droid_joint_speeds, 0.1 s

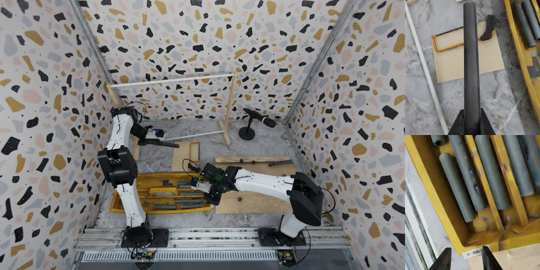R joints 59 98 67 -43 -14 -7, 148 26 90, -6 34 -94, 93 -32 -18, 32. L joints 10 122 119 -89 34 115, 406 285 189, 6 -56 -82, -96 18 -20, 14. Camera -125 66 894, 64 -2 -77, -1 -100 1

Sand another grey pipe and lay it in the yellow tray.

[-0.26, -0.44, -0.42, -0.10, 0.01, 0.00, 0.65, 0.00, 0.00, 0.00, 0.00, 0.00, 0.00, 1.00]
